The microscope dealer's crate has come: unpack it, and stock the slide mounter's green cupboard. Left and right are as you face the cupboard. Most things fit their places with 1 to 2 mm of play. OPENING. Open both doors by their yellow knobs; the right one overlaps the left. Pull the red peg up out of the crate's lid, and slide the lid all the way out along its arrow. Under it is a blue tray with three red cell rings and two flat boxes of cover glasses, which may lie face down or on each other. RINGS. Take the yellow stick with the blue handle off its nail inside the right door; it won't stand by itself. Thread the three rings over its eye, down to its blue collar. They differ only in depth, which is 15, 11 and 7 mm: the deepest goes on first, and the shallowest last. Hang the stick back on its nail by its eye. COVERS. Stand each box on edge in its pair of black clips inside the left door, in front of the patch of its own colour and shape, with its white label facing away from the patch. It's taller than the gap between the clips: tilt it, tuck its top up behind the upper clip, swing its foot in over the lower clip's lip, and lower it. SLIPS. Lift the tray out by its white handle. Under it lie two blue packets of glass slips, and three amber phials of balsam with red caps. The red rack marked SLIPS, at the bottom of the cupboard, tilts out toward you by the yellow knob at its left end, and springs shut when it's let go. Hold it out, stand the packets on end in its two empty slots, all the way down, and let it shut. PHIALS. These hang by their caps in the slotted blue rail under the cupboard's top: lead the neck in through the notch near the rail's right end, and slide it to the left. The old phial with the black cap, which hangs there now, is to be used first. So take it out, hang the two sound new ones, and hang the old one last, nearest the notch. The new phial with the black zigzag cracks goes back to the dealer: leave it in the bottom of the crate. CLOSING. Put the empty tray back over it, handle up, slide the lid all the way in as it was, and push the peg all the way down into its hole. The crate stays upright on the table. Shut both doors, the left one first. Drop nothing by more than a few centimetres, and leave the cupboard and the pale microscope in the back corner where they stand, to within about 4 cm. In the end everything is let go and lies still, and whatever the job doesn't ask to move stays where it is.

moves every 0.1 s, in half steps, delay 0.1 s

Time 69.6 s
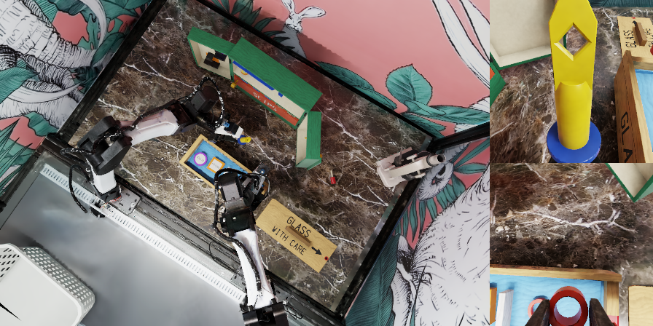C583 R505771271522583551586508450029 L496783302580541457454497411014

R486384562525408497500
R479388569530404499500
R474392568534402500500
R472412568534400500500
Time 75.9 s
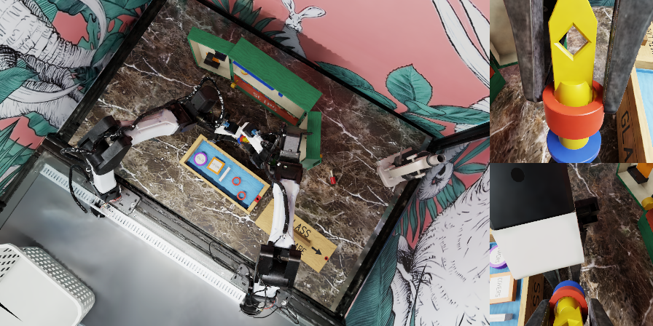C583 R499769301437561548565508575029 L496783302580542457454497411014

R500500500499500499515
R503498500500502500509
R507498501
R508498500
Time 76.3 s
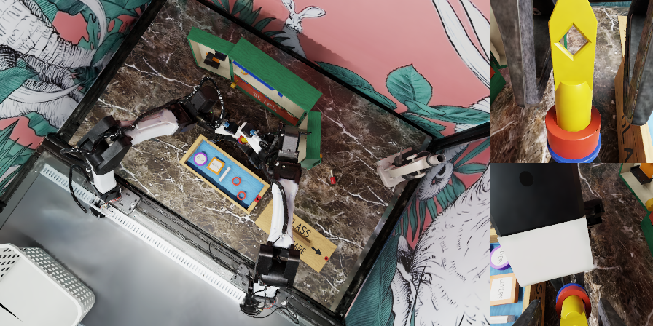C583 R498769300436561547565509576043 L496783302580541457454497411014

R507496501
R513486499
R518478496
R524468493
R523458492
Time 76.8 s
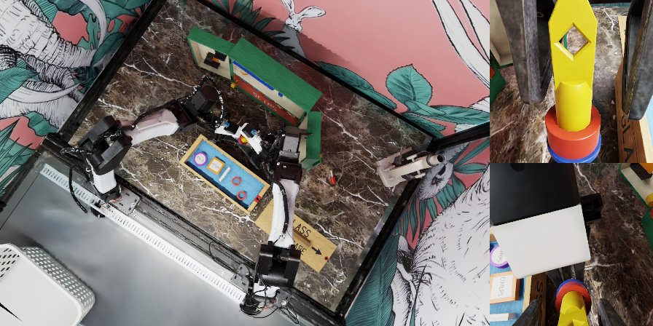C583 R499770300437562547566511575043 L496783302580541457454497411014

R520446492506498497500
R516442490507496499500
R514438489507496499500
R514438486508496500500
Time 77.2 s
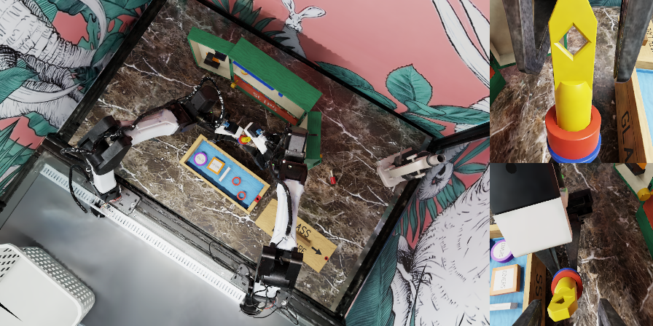C583 R503766299438563546567511574043 L496783302580541457454497411014

R523420466507490496500
R533402445507482493500
R511440418507458482500
R479494391503436472500
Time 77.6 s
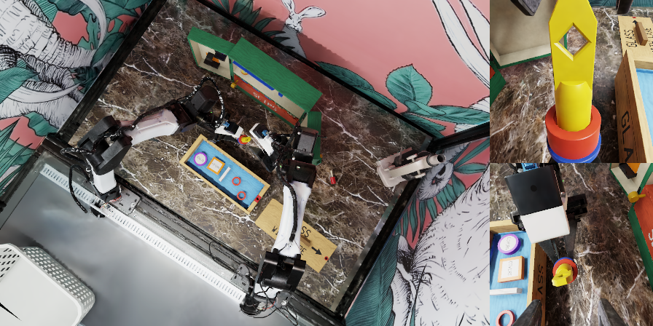C583 R508759296439565546565507576043 L496783302580541457454497411014

R453548371496420465500
R448574366492414460500
R455584364492412455500
R463586367493412453500
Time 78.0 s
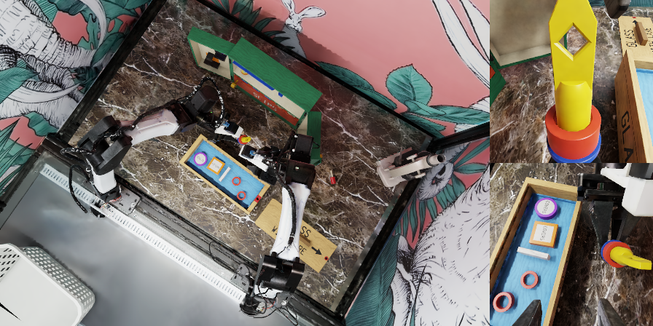C583 R503765281439576524536500593043 L496783302580541457454497411014

R468580371497420458500
R473572377500430463500
R487552411503452475495
R500538455506470483495
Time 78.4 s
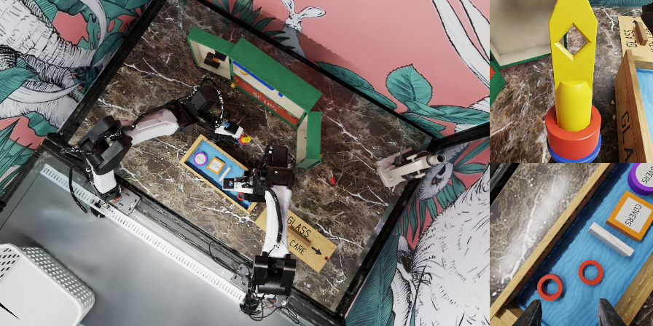C583 R495781260452588495496503600041 L496783302580541457454497411014

R506530486508484492500
R503532492506490494500
R501528490504494496500
R500524494504494499500
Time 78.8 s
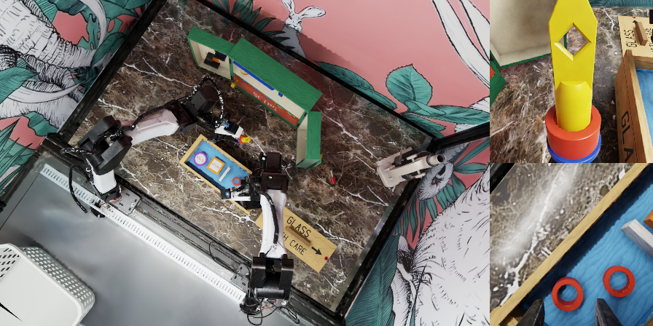C583 R495787258456589495491501600038 L496783302580541457454497411014

R499512496
R497504497
R497498494
R497498492
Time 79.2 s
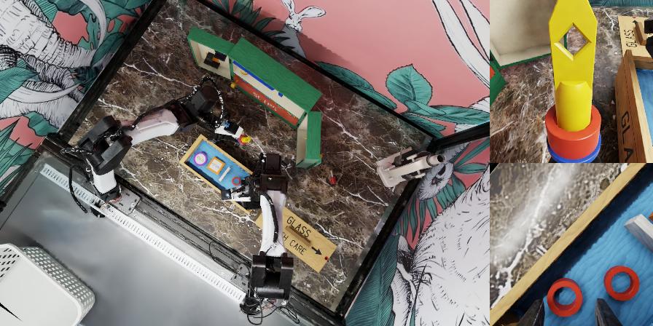C583 R496789259456590497490498600038 L496783302580541457454497411014

R497498489
R497498489
R497498489
R497498489
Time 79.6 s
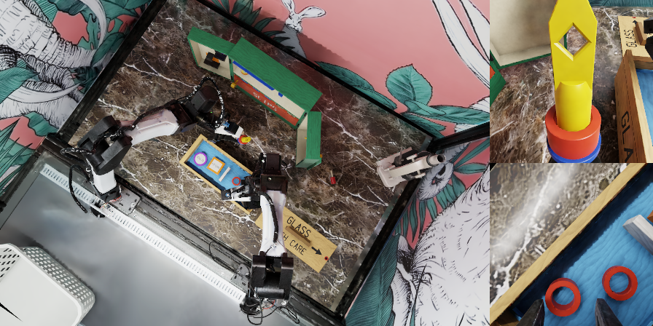C583 R495789259456590497489498599038 L496783302580541457454497411014

R497498489
R499498490
R500498494
hold
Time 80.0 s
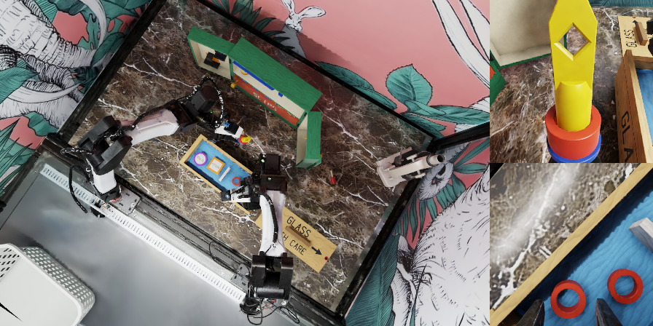C583 R495789258456590495488499599038 L496783302580541457454497411014

hold
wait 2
R500504503
R500510503
R500512503
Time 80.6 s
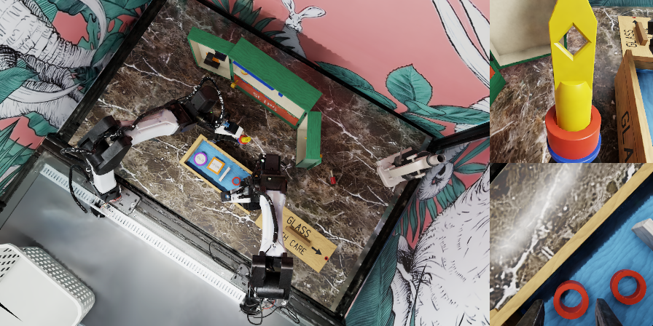C583 R495789257456589495488500599038 L496783302580541457454497411014

R499518504
R499520507
R500520508
R500516508
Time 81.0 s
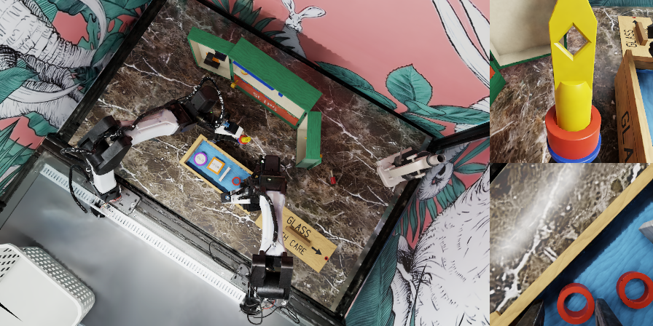C583 R495790257456589494488500599038 L496783302580541457454497411014

R500516508
R500516508
R500516508
R500516508500502500495
R500516508500502500495
R501514504500500500492
R501514501497500500492
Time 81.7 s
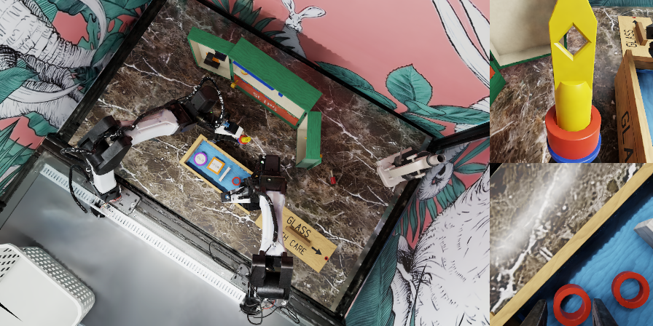C583 R495790258455589496488498599033 L496783302580541457454497411014

R500514497496500499492
R501512496494500500492
R503512494494500500495
R501512496496500499495
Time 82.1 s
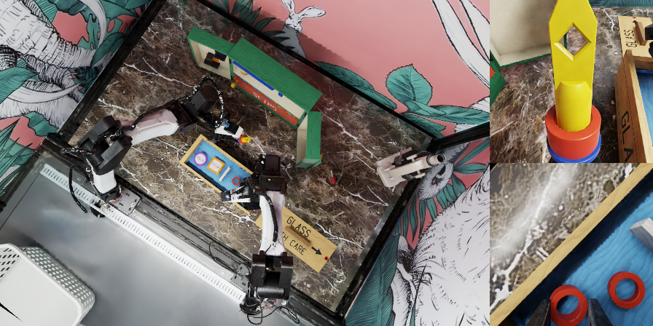C583 R495790258455589497489497599026 L496783302580541457454497411014

R503516497496500496492
R503514497497500497495
R504516501499500496492
R504504504500500497492
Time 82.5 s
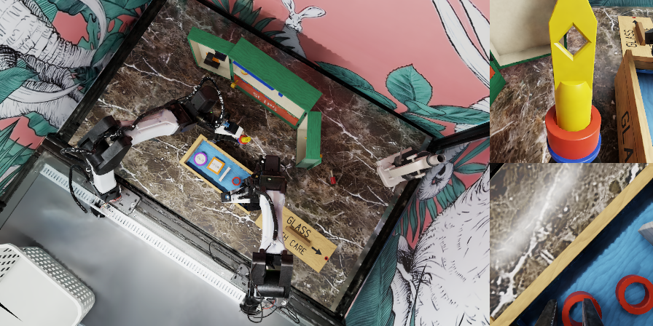C583 R495791257454589495489499599017 L496783302580541457454497411014

R504504504500500497492
R503504500499500496494
R503502500499500496495
R504502501499500496495
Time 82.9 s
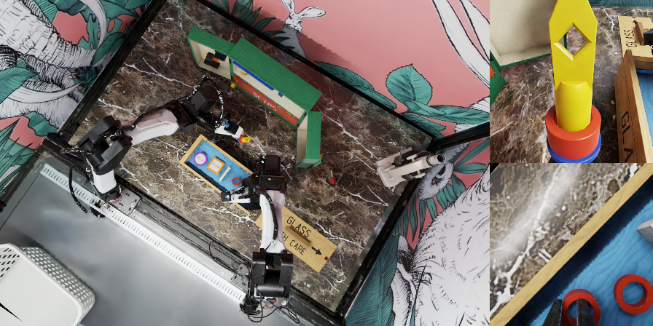C583 R495792258454589496489499599010 L496783302580541457454497411014

R503502500500500497495
R501502501500500497495
R501500501500500500506
R503500500
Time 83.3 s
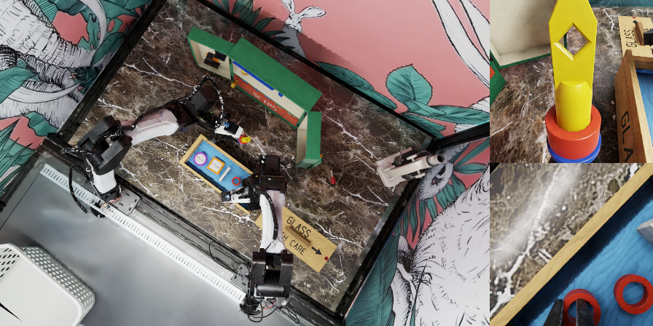C583 R495792258454589495489499599009 L496783302580541457454497411014

R503500500500500500529
R504500501500500500529
R504500504501500499517
R504500510
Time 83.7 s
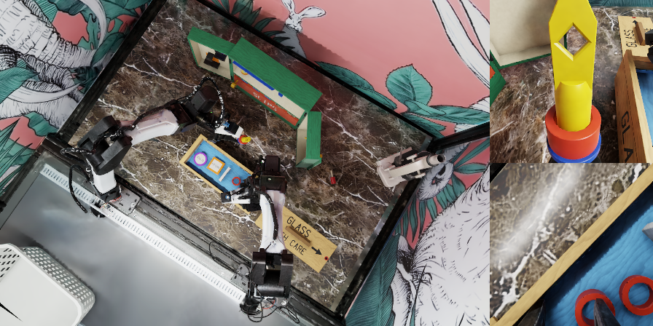C583 R495792257454589494489501599036 L496783302580541457454497411014

R504500510
R504500510
R506484508
R506466508
R503450508
R496436501
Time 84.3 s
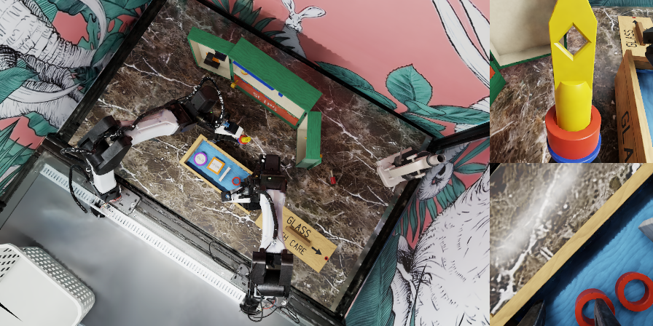C583 R496791259456590496488499599037 L496783302580541457454497411014

R493442490
R492454483
R492462480
R492464483
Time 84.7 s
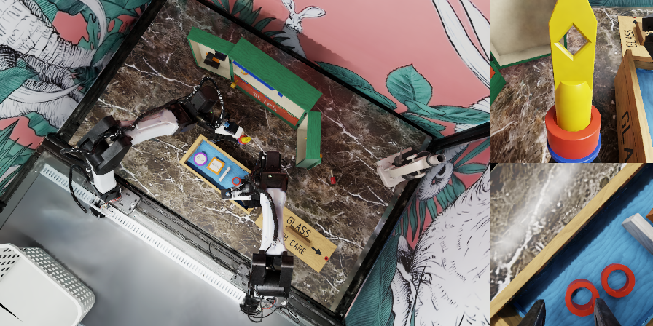C583 R496788259457590495488499599037 L496783302580541457454497411014

R492464486
R492464489
R492466492
R492472494
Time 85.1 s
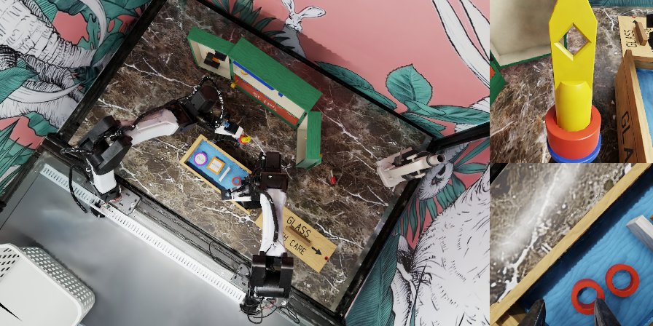C583 R496786258457590494488501599037 L496783302580541457454497411014

R492484494
R493494496
R496500499
hold
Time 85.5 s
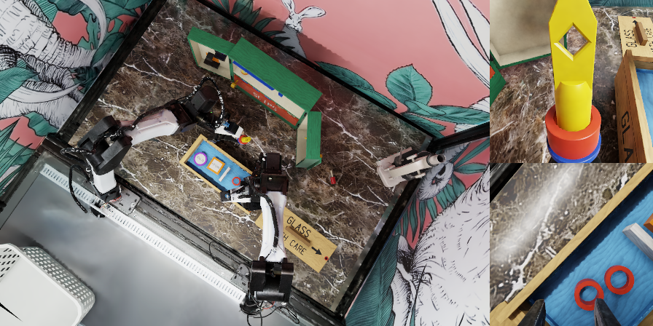C583 R495783257455589495489500599037 L496783302580541457454497411014

hold
hold
hold
R503486508500516503500
R506470517501532507500
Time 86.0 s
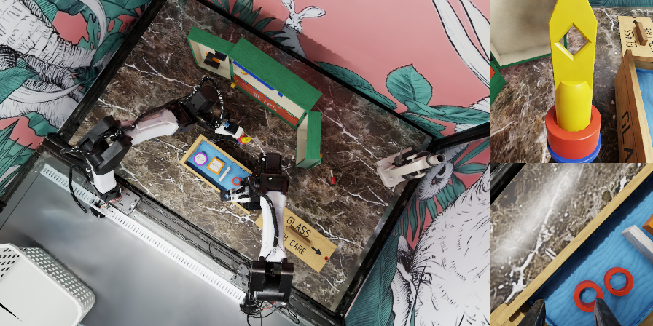C583 R495783258454589495489500599037 L496783302580541457454497411014

R506480528501552516500
R507498538504568521500
R503532531501554518500
R500550528501536513500
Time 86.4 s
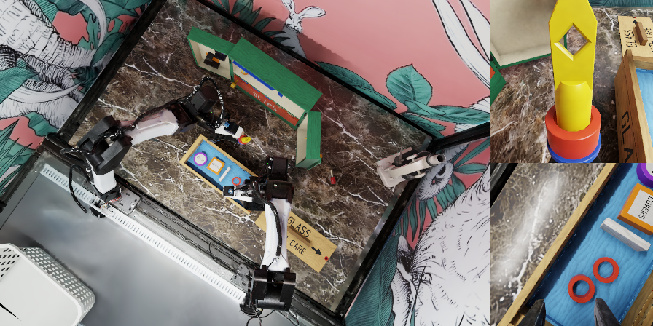C583 R496782259448585507515501599037 L496783302580541457454497411014

R499544530504518507500
R501536527506510503500
R504528521504506501500
R503524514
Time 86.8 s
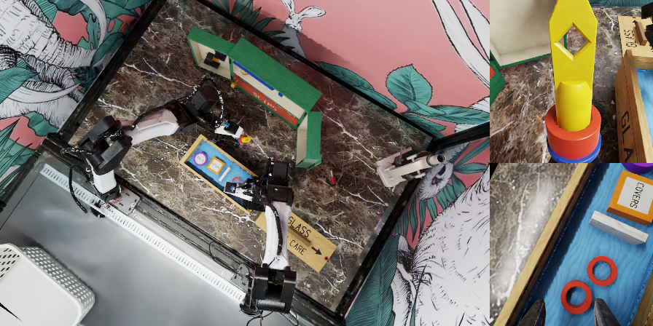C583 R496786261447584512521500598037 L496783302580541457454497411014

R501520510
R501518507
R503518506
R501518504
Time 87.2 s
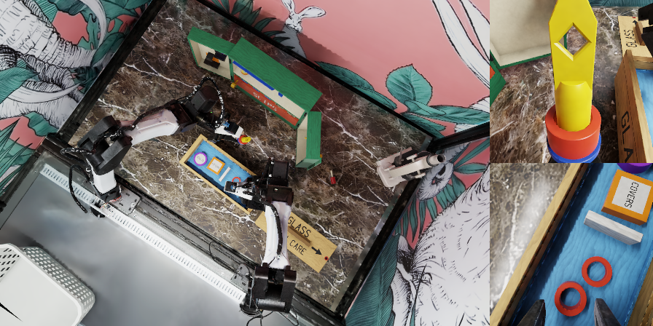C583 R496786262447584514522498598037 L496783302580541457454497411015

R503516503
R501508501
hold
hold
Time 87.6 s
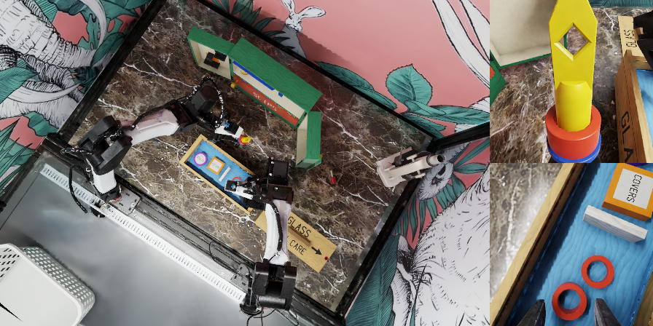C583 R496788262447584513523499597037 L496783302580541457454497411015

hold
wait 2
R499500499499510501500
R499500499499520504500
R497498500499528504506
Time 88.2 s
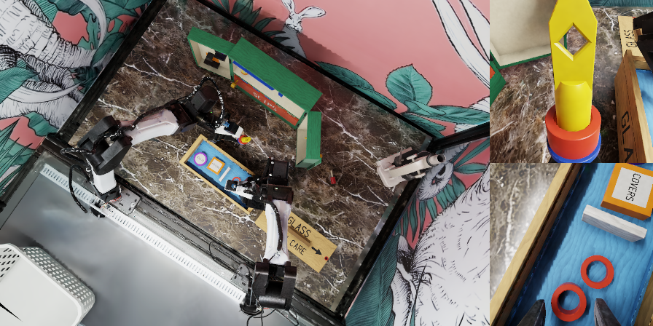C583 R496789262447584513525501597037 L496783302580541457454497411015

R497488506504532504506
R497480514508524503500
R499480516507514501500
R499482518507506501500
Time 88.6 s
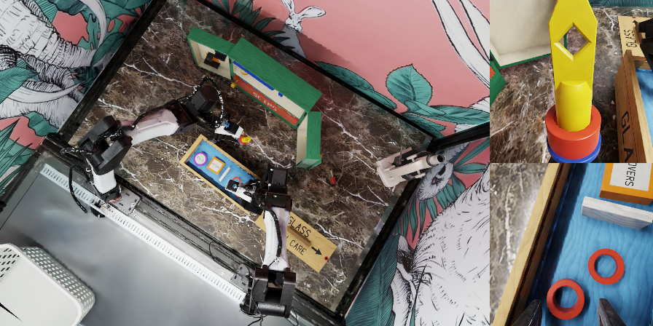C583 R495791260447583518538504593042 L496783302580541457454497411015

R497484511506502500500
R497484511507500499500
R499484510507500499500
R501486510507500499500
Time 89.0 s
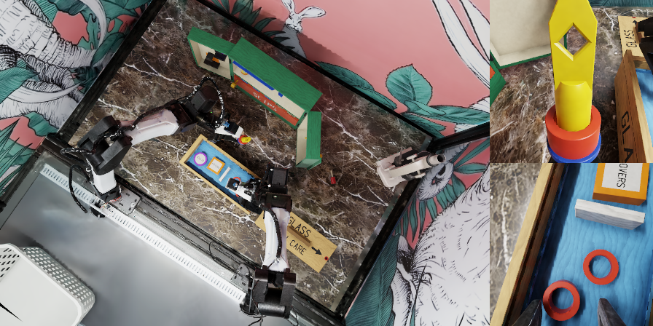C583 R495790261447583519540504592042 L496783302580541457454497411015

R500486508507500499500
R501490507
R500494506
R501496504
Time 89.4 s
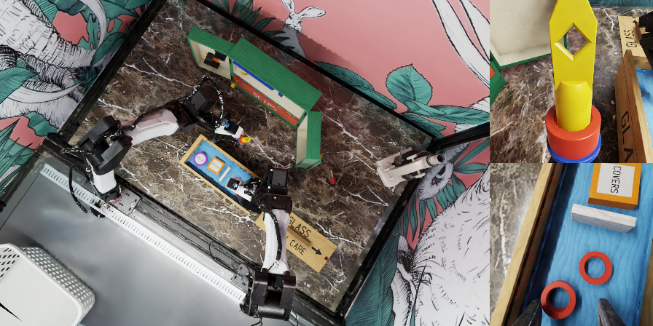C583 R495789262447582521540502592042 L496783302580541457454497411015

R500498503
hold
hold
hold
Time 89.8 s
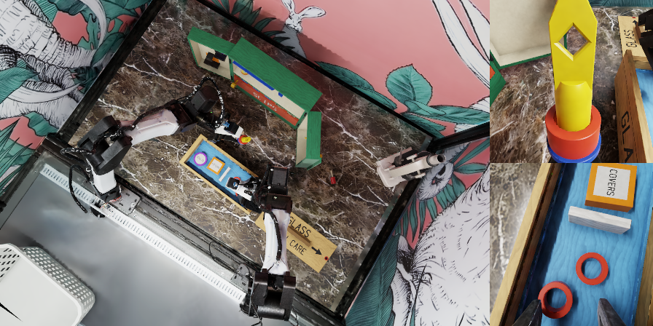C583 R496788262447582522540501592042 L496783302580541457454497411015

R494476489501500499495
R486452477503500500495
R487466479
R492494483
R497524489492500500500
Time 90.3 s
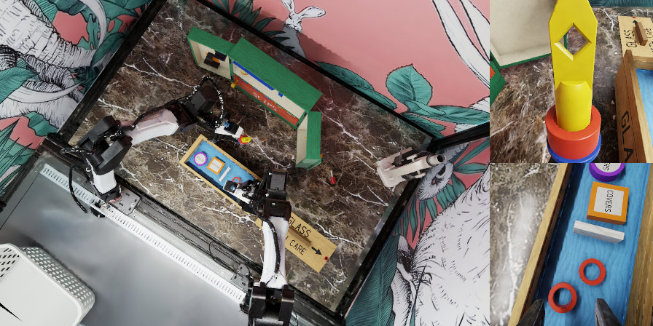C583 R494782261448581526540496592038 L496783302580541457454497411015

R499536487490500501500
R499540487492500500500
R497544486492500500500
R497544489492500500500
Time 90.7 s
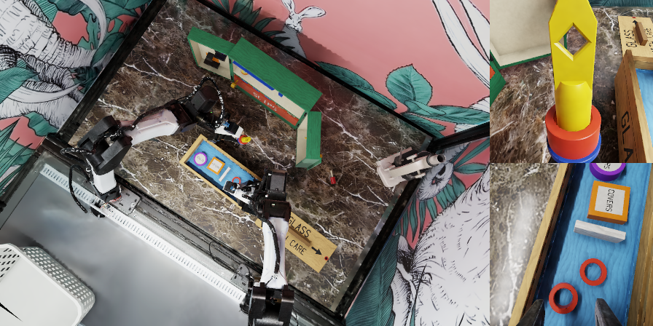C583 R494783261448581526540496592038 L496783302580541457454497411015

R499540490492500500500
R499534493492500500500
R499528490492500500500
R499526490492500500500
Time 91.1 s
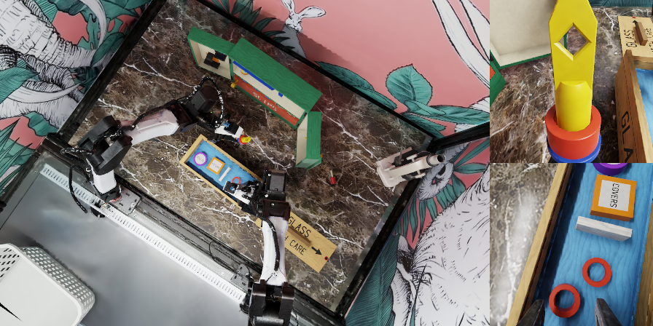C583 R494785261448581526540497592038 L496783302580541457454497411015

R499526487492500500500
R499526487492500500500
R499522490492500500500
R500512494
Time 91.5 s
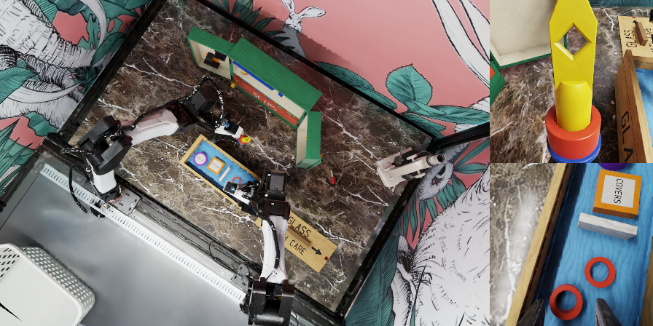C583 R494787260447582524540498592038 L496783302580541457454497411015

R500504497
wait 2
R501506499
R504512499
R504516499499502499500
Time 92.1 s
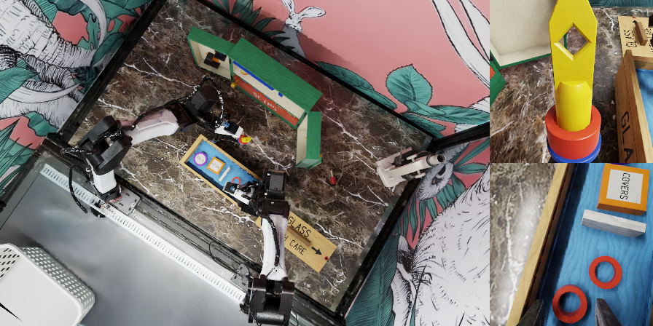C583 R494789259447582523540500592038 L496783302580541457454497411015

R504518501
R506520503
R504518504500502500500
R504512504
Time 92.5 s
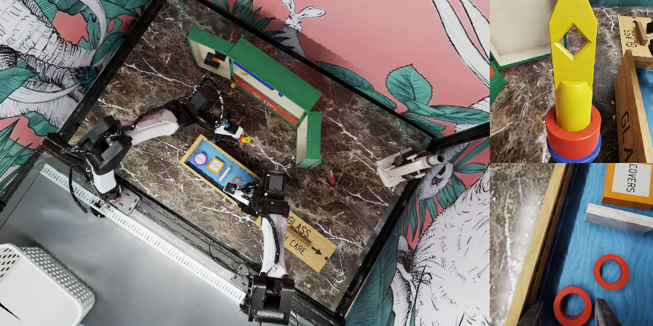C583 R494792259447582522540501592038 L496783302580541457454497411015

R504506504
R504502504
R506502503
R504502501500500500495
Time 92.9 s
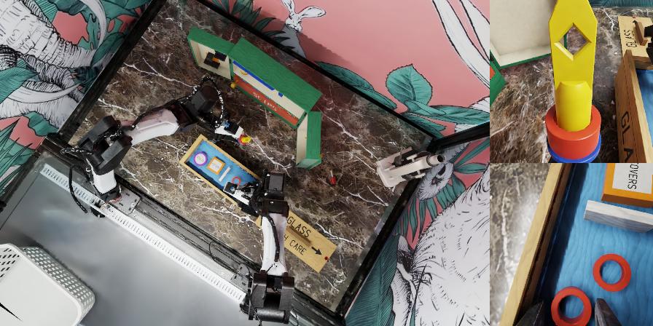C583 R494792259447582522540501592038 L496783302580541457454497411015

R504502501500500500495
R501502501500500500492
R501500501500500500492
R501500501500500500492
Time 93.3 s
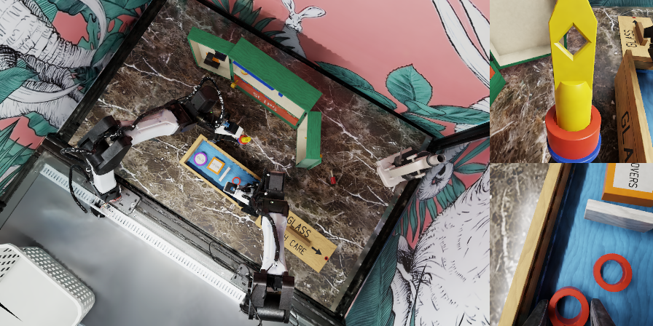C583 R494792259447582522540501592029 L496783302580541457454497411015

R501500501500500500492
R501498501500500500495
R501500501500500500495
R501500501500500500506
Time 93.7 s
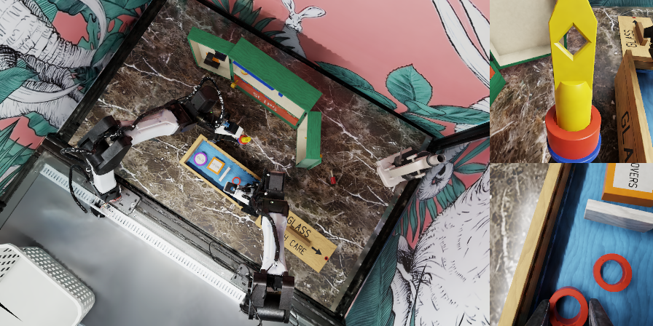C583 R494792259447582522540501592029 L496783302580541457454497411015

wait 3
R503458503
R504418504501502501500
R513386521504510507500
R518372530507516516500
